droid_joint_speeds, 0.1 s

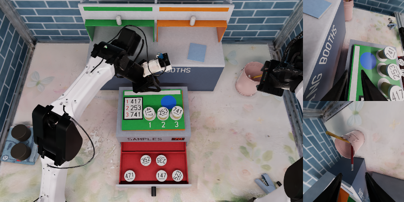R joints -13 99 89 -49 -10 94, 433 -370 189, 52 6 -85, -83 26 -49, 53. L joints -26 129 124 -63 38 46, 414 -14 171, -1 -68 -74, -98 -13 13, 31. Camera 2 -4 867, 45 1 -89, 1 -100 -1

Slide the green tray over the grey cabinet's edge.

[0.01, 0.02, 0.02, -0.01, 0.01, -0.01, 0.43, 0.00, -0.02, -0.02, 0.06, -0.03, -0.02, 0.68]
